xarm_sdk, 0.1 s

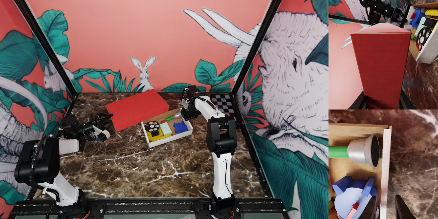R 472 -209 67, 24 7 -97, 38 -93 2, 26. L 382 200 186, 49 -87 -2, -16 -7 -99, 43. Camera -126 -58 870, 64 -1 -77, -1 -100 0
right.set_servo_cartesian([471.9, -208.7, 67.0, 178.8, -14.3, 22.4])
right.set_gripper_position(227)
left.set_servo_cartesian([381.9, 199.9, 186.1, -90.9, -9.8, -150.4])
left.set_gripper_position(377)

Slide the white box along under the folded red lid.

right.set_servo_cartesian([472.2, -215.3, 109.4, 181.6, -17.4, 24.6])
right.set_gripper_position(229)
left.set_servo_cartesian([381.9, 199.9, 186.2, -90.9, -9.8, -150.4])
left.set_gripper_position(0)
